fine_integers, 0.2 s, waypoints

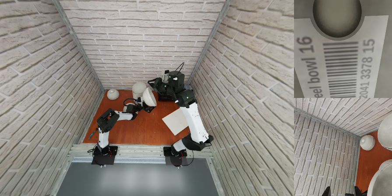R 316 -72 515, 66 71 -26, 19 -49 -85, 27. L 312 -102 318, 11 -88 47, -99 -15 -4, 93. Camera -112 -50 877, 64 0 -77, 1 -100 1
31609,-7217,51496,-19059,2451,-8545,2690,31209,-10202,31830,8975,-8249,15548,9340

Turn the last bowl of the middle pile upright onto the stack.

30494,-7582,54480,-18073,1844,-9047,2814,31555,-11608,27322,10288,-8667,14360,9313
